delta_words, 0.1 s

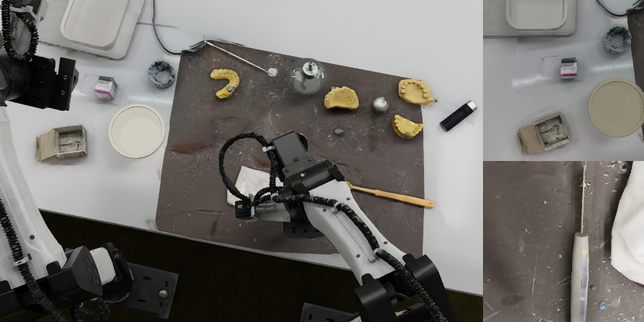R 105 1074 165, 1 100 -2, -3 2 100, 29. L -283 791 328, 11 88 46, 97 0 -24, 94. Camera 1101, 0 97 24, 100 0 0

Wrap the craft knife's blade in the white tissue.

R left 3 down 14 away 6 tipaway 0 open 1 L right 0
